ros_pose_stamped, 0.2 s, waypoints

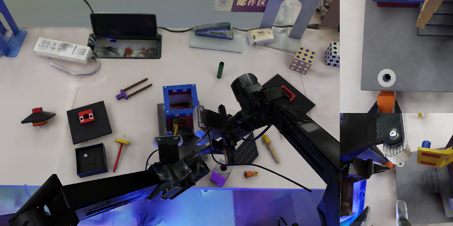R 311 -78 119, -14 67 -73, 98 1 -17, 24. L 287 8 24, 51 4 -86, 7 -100 0, 15. Camera 0 -2 862, 48 1 -88, -1 -100 -1
right_pose: {position: {x: 0.3111, y: -0.0783, z: 0.1191}, orientation: {x: -0.675, y: -0.639, z: -0.195, w: 0.313}}
right_gripper: {position: 0.0243}
left_pose: {position: {x: 0.2865, y: 0.0083, z: 0.0236}, orientation: {x: -0.963, y: -0.035, z: -0.267, w: 0.010}}
left_gripper: {position: 0.0146}

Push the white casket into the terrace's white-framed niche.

right_pose: {position: {x: 0.3112, y: -0.0785, z: 0.1189}, orientation: {x: -0.675, y: -0.639, z: -0.195, w: 0.312}}
right_gripper: {position: 0.0230}
left_pose: {position: {x: 0.2877, y: 0.0082, z: 0.0236}, orientation: {x: -0.963, y: -0.034, z: -0.267, w: 0.010}}
left_gripper: {position: 0.0273}
